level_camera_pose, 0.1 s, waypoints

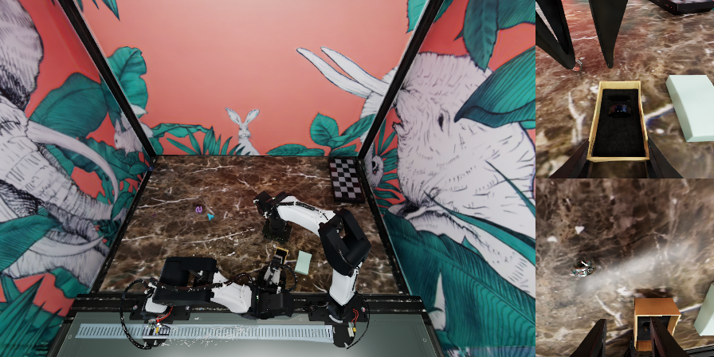R 41 822 358, 1 100 -8, 95 -3 -33, 37. L 44 855 270, 30 42 85, 94 0 -33, 46. Camera 874, 1 77 64, 100 -1 0
R510705340501600492595497467037 L511714317530542585594500467046

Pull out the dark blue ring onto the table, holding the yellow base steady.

R513703331498600493594499465038 L511714317530543585594501467041
